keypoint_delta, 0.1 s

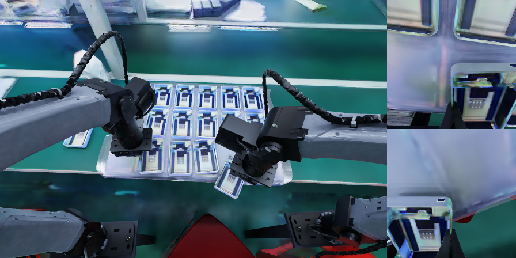R 150 507 149, 2 100 -2, 88 -2 -47, 2. L -151 504 217, 0 100 -2, 100 0 7, 2. Camera 566, 1 86 52, 100 -1 0

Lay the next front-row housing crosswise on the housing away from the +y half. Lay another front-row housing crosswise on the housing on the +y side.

R521469514501500501492501504 L476473505496499504505499502
